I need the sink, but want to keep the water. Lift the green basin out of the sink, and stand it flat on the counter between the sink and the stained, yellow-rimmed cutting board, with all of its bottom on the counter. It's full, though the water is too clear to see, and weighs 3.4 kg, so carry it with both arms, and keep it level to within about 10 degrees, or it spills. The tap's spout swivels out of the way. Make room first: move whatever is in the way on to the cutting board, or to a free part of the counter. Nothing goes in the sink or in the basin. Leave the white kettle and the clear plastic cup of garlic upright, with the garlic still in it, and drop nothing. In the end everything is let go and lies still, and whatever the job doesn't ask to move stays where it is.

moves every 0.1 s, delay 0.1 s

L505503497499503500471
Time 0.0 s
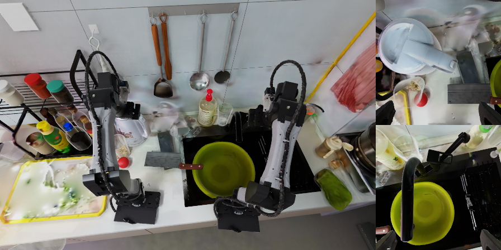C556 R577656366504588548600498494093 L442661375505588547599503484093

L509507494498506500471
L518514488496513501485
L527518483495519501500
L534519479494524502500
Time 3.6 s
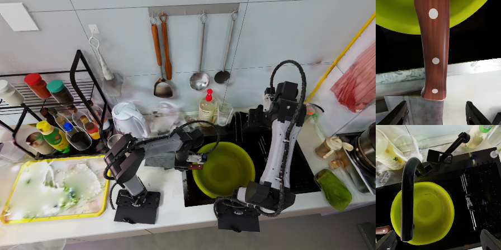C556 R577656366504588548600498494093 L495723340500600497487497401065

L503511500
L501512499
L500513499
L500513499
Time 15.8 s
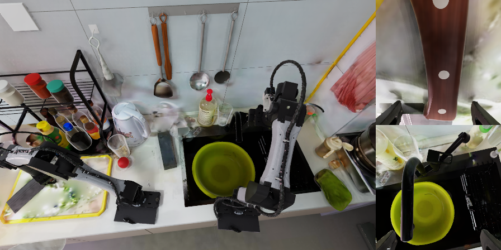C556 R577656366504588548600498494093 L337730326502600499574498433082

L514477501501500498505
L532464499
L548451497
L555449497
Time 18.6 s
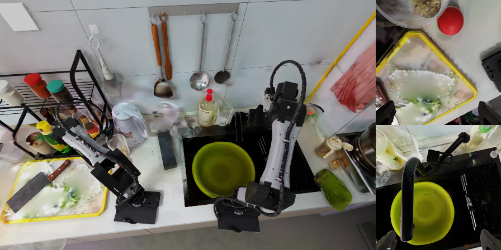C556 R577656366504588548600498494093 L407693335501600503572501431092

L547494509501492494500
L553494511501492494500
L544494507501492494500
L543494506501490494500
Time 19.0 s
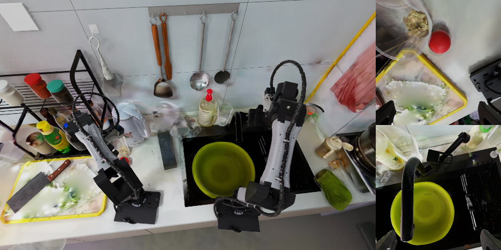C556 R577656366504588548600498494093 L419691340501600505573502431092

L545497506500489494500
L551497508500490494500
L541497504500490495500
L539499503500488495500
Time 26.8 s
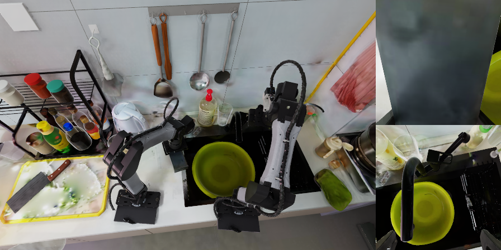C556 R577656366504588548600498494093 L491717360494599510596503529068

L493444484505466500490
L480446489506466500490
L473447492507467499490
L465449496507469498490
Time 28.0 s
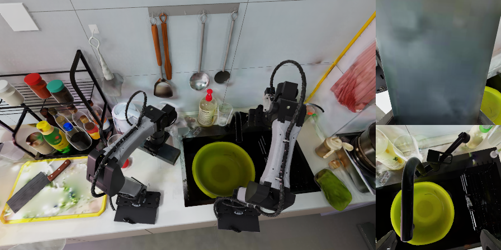C556 R577656366504588548600498494093 L467695355486599503550504587068

L465478492504490500490
L465482490503493501490
L462484490503493501490
L455484490504491500490
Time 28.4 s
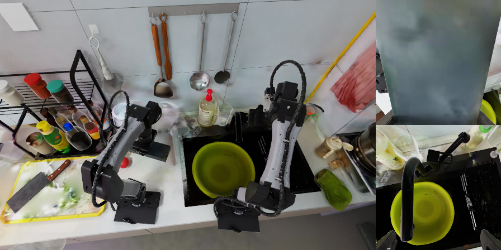C556 R577656366504588548600498494093 L455691353486599502535503593068

L465485490504494501490
L467486488503496501490
L465487488503496501490
L457487488503493501490
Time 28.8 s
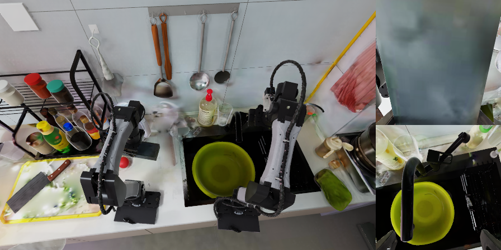C556 R577656366504588548600498494093 L443690351486599500524503597068

L467487490504496502490
L469488490504499502490
L466489490504499502490
L457489489505496502490
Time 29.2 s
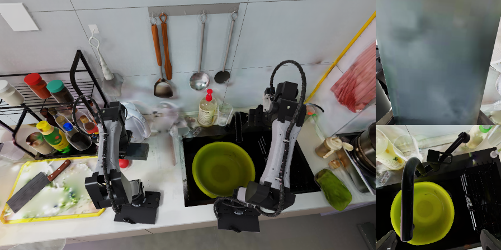C556 R577656366504588548600498494093 L431690348487599497513504599068

L467489492505498503490
L468490494505500504490
L465491495505500504490
L457492493505497504490
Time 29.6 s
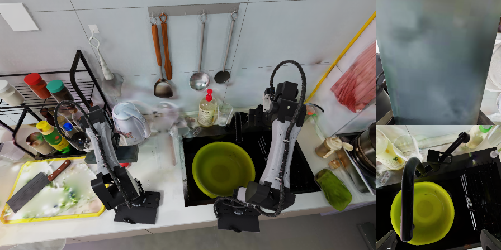C556 R577656366504588548600498494093 L420690343489599496505505600068

L465491497505499504490
L464491498506501505490
L461490497506500506490
L453490493506498506490
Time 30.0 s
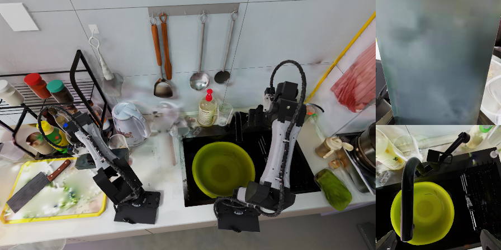C556 R577656366504588548600498494093 L410692339491599494498506600068

L461488497506500507490
L460487498507501508490
L458486496507502509490
L452488491507500509490
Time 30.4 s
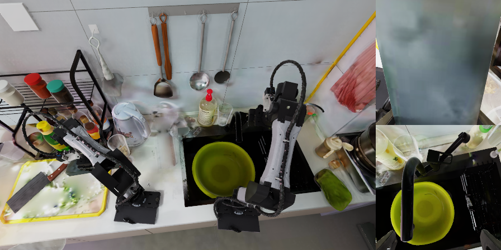C556 R577656366504588548600498494093 L400695335494600493493507600068

L458487494506501510490
L459488494506502510490
L457488492506503510490
L452491487506502510490
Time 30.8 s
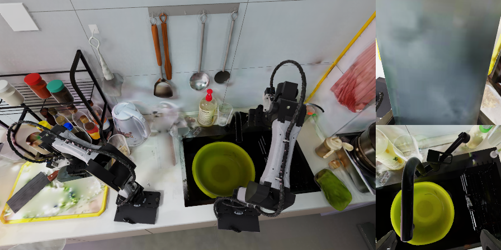C556 R577656366504588548600498494093 L391698330495600494490506599068

L457488490505502511490
L458489489505504511490
L457489487505505512490
L452492482505505511490
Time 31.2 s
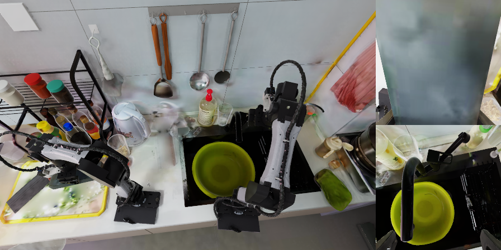C556 R577656366504588548600498494093 L383702324496600495489505599068

L458489486504504512490
L458490486504505512490
L457490484504506513490
L454493478504506512490
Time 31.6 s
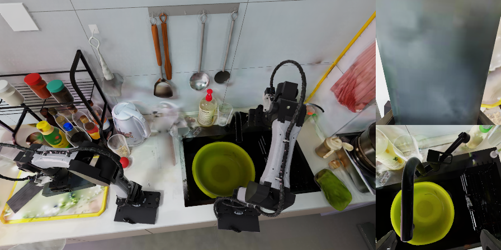C556 R577656366504588548600498494093 L376706317497600496490504599068

L458490482503505513490
L457491481502506513490
L456491481503507514490
L453494476503507513490
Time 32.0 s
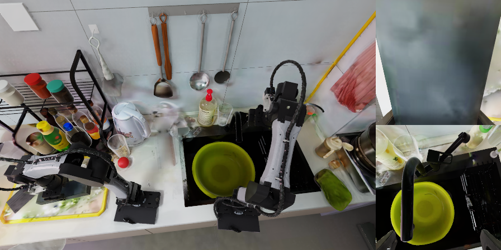C556 R577656366504588548600498494093 L370712310498600497492503600068

L458491479502505513490
L458494480501506514490
L459496481502507514490
L457502478502507513490
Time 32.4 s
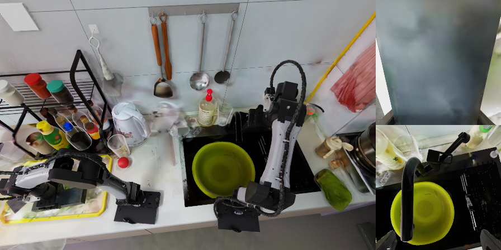C556 R577656366504588548600498494093 L364718303498600499495501600068

L460497481501505513490
L462497484501504514490
L464494489501504515490
L465495491501504514490
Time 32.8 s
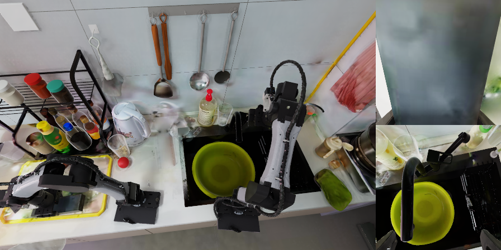C556 R577656366504588548600498494093 L360725298498600500498500600068

L470494492501503513490
L474495494501502511490
L477497494501501510490
L480499495501501509490
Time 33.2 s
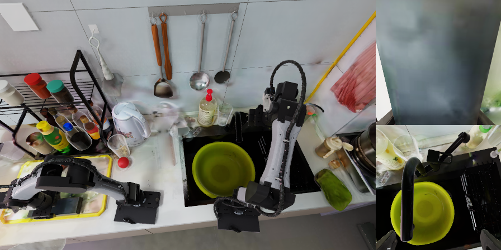C556 R577656366504588548600498494093 L356727296494600500501500600068

L482499495501501508490
L484500495501500508490
L485502495501500507490
L486504496501500506490
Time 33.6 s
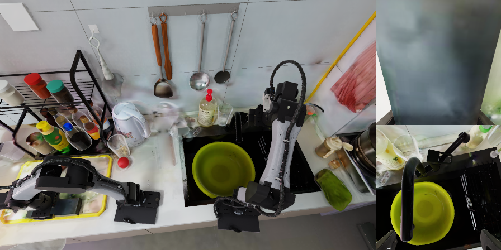C556 R577656366504588548600498494093 L355729296491600500502500600068

L487505495501500506490
L488504496501500505490
L488504496501500505490
L488504496501500505490
L488504496501500505490
L487504496501500505490
L488504496501500505490
L488504496501500505490
L488504496501500505490
L488504496501500505490
L488503496501500505522
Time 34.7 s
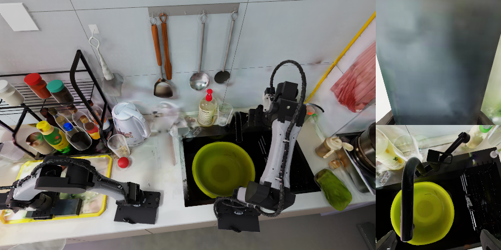C556 R577656366504588548600498494093 L355729296491600500502500600068

L488503496501500505522
L488501496501500505517
L491498497501500504500
L495490499501500503500
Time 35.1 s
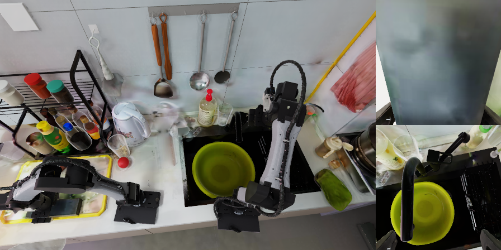C556 R577656366504588548600498494093 L353730295489599499502501600089

L497481501501500503500
L510470511502498503500
L520459520501497504500
L527456526501495505500
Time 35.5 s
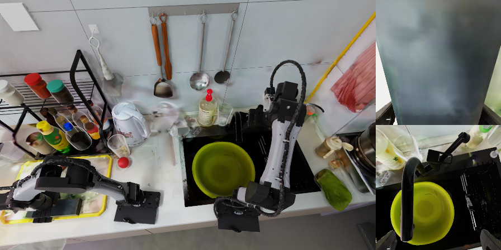C556 R577656366504588548600498494093 L356728296490600500501500600089

L532464530502495504500
L534475528502493502500
L535482526502492500500
L534482526502492500500
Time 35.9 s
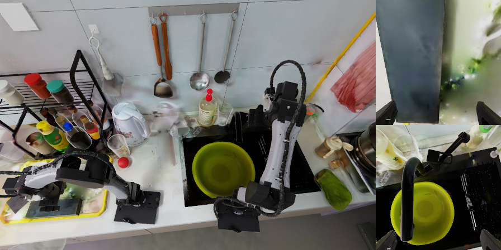C556 R577656366504588548600498494093 L366718305488599500498500600089

L532481526502492501500
L533480526502492501500
L534481526502492501500
L535481525502491501500
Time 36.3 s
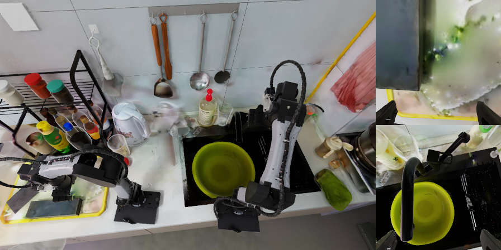C556 R577656366504588548600498494093 L376713314489599500494499600089

L535481525502491500500
L535480524503490499500
L535481524503490499500
L537481524503490498500
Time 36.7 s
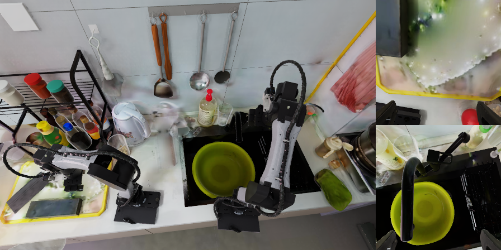C556 R577656366504588548600498494093 L387707323488599501490498600089

L538481524504489498500
L537481523504489497500
L537481523504489497500
L536480525505489498500
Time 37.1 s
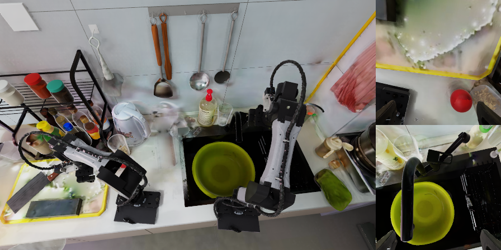C556 R577656366504588548600498494093 L398703331491600501485497599089

L535478527506488498500
L533477529507488499500
L532478531507487499500
L533480531507487498500
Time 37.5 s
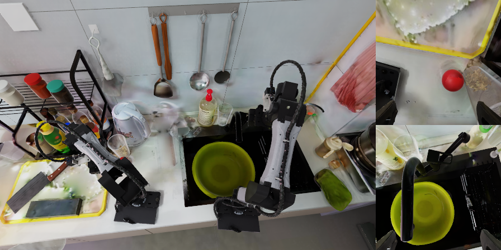C556 R577656366504588548600498494093 L409699339493600503481496598089

L522484521507488498500
L515488522507488498500
L511491523506488499500
L511491527506491499500
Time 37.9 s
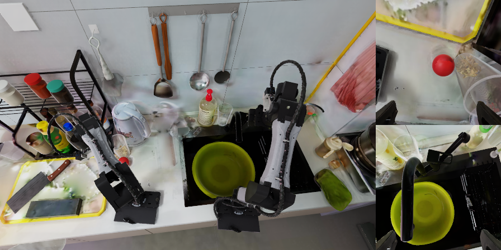C556 R577656366504588548600498494093 L416696346493600505474494596089

L509492526505492499500
L505493523505492499500
L503493520506493500500
L501495517506494500500
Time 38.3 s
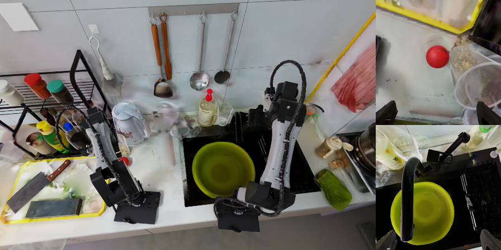C556 R577656366504588548600498494093 L419696352494600504469494595089

L500497515506496500500
L499500514505497500500
L500502514504498500500
L501503513504498500500
